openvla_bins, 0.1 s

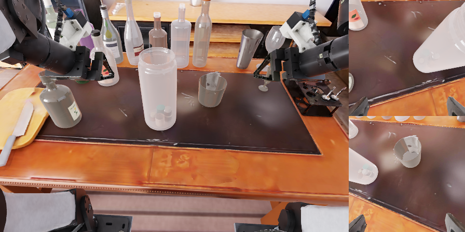R 246 -104 475, -36 5 93, 93 -5 36, 93. L -201 -105 476, 30 9 95, 95 8 -31, 93. Camera 531, 2 -68 -74

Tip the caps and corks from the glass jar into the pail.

123 129 133 131 122 126 255 129 130 133 130 132 128 255
